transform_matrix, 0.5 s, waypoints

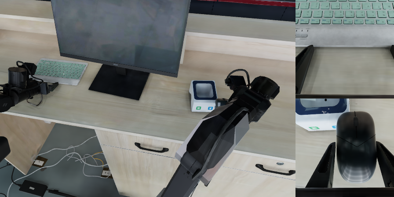R 333 -585 85, 64 0 -77, -4 -100 -3, 53. L 534 142 10, 86 -14 -49, -16 -99 1, 105. Camera -124 -321 690, 64 1 -77, 0 -100 -1
right matrix: 0.769 -0.045 0.638 0.333 -0.056 -0.998 -0.002 -0.585 0.637 -0.034 -0.770 0.085; gripper: 0.053
left matrix: 0.483 -0.159 0.861 0.534 -0.073 -0.987 -0.142 0.142 0.872 0.006 -0.489 0.010; gripper: 0.105

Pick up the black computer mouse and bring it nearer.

right matrix: 0.762 0.105 0.639 0.314 0.059 -0.994 0.093 -0.533 0.645 -0.033 -0.764 0.098; gripper: 0.012
left matrix: 0.488 -0.179 0.854 0.570 -0.089 -0.984 -0.155 0.149 0.868 0.000 -0.496 0.009; gripper: 0.104
